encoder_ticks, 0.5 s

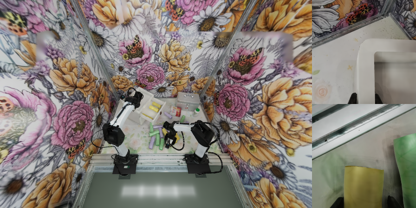R joints 46 104 54 -49 -27 -109, 121 -70 15, -42 21 -88, 46 89 0, 53. L joints -17 98 97 -69 -44 -71, 388 309 263, 44 59 -68, 86 -50 12, 17. Camera -128 55 901, 65 -1 -76, -1 -100 1
2571,3227,2663,1487,1740,811,53,1855,3160,3149,1263,1544,1241,17

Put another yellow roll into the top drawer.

2577,3219,2660,1485,1738,823,10,1855,3160,3148,1263,1544,1241,3
